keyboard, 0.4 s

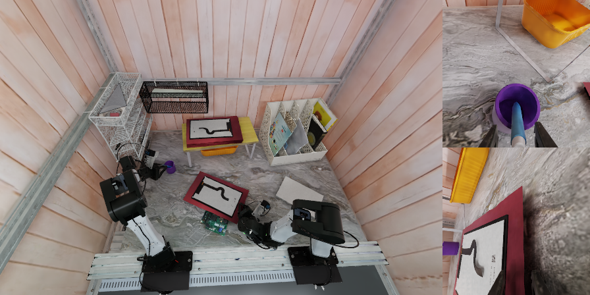R 119 875 329, -26 45 85, 56 79 -25, 25. L -298 821 522, 53 51 68, 84 -25 -48, 34. Camera 896, 1 78 63, 100 -2 0

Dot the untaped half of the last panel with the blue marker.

R> d2 w1 L> f1 x14
